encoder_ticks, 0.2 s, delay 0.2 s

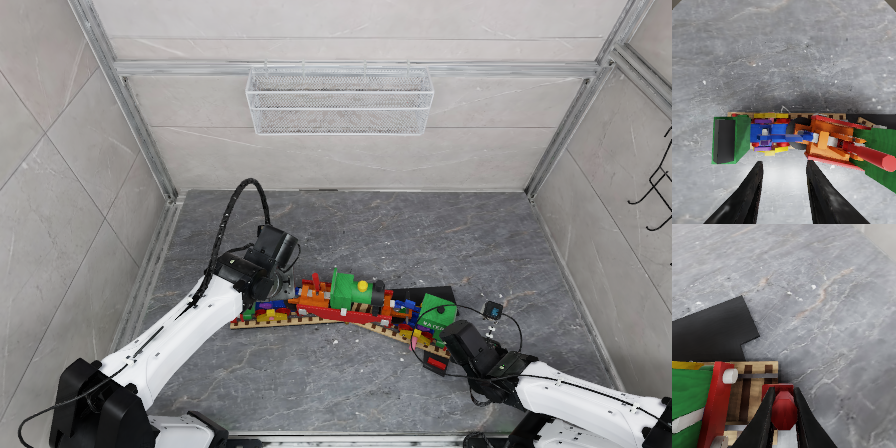R joints 39 62 16 -16 39 50, 229 -260 52, 67 -27 -69, -37 -93 0, 18. L joints -28 77 61 -47 -14 -30, 305 191 174, 50 0 -86, 8 -100 5, 42. Camera -120 65 888, 64 -1 -77, 0 -100 1
2488,2757,2228,1865,2489,2617,18,1732,2919,2743,1508,1885,1708,42

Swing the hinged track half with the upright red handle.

2524,2763,2245,1799,2502,2693,5,1732,2919,2743,1508,1885,1708,42
